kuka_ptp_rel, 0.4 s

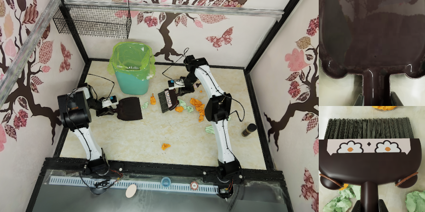R joints 20 146 145 -88 -19 -83, 441 -86 95, -10 33 -94, 97 23 -2, 21. L joints 20 112 67 -48 36 96, 333 324 21, 14 -55 -82, -97 -25 1, 29. Camera -177 28 983, 51 1 -86, 5 -100 2

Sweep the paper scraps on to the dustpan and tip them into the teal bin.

R: PTP_REL {A1 6.17, A2 0.75, A3 -1.75, A4 6.63, A5 -4.97, A6 6.85}
R: GRIP(0.0)
L: GRIP(0.0)
